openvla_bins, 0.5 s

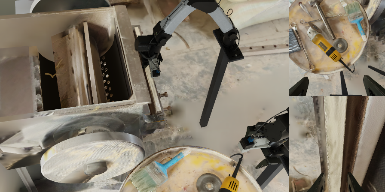R 14 -147 1817, -25 56 79, -93 8 -35, 39. L 356 191 1185, -47 60 65, -30 -80 52, 92. Camera 1433, 0 -52 -85

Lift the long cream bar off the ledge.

127 131 132 128 128 128 107 128 128 128 128 128 128 255
